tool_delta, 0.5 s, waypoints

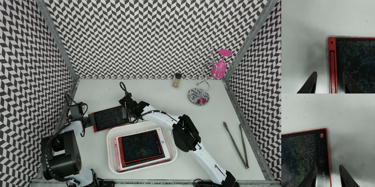R -82 848 540, -29 81 50, 95 19 24, 38. L -306 842 479, -1 82 57, 94 -18 27, 41. Camera 882, 0 77 63, 100 0 0

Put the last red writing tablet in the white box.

R499499505500501500501 L498500505501500502501
